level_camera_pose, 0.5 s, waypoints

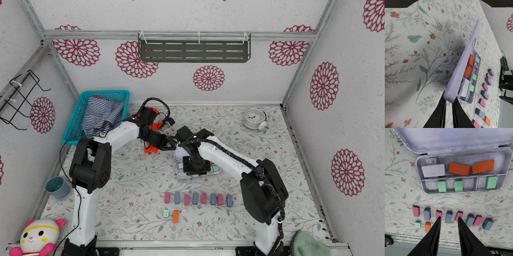R 12 785 398, -6 100 5, 100 5 8, 31. L -86 812 541, 72 69 1, 54 -55 -64, 11. Camera 875, 0 78 63, 100 0 0
R503696350494600505600505508031 L478703385572569501554445436011

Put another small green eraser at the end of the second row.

R507706360496599511598501522032 L478703385572569501554445436006
